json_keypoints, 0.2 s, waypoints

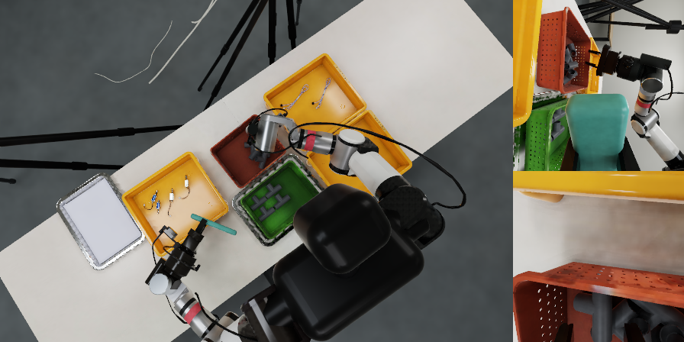R 467 -101 89, 22 -7 -97, -97 -12 -21, 36. L 299 279 198, 56 -81 -17, 9 -15 98, 28. Camera 244 81 1271, 9 -6 -99, -58 -81 0
{"right": {"points": [439.8, -92.5, 205.9, 493.8, -97.3, 95.2, 439.4, -104.1, 83.2]}, "left": {"points": [232.3, 376.2, 218.9, 301.1, 275.1, 221.8, 296.8, 282.2, 174.7]}}

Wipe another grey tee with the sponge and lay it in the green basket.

{"right": {"points": [440.3, -92.5, 205.0, 494.6, -97.5, 94.5, 440.1, -104.3, 82.4]}, "left": {"points": [232.4, 376.3, 219.0, 299.9, 277.2, 208.1, 298.1, 280.1, 188.4]}}
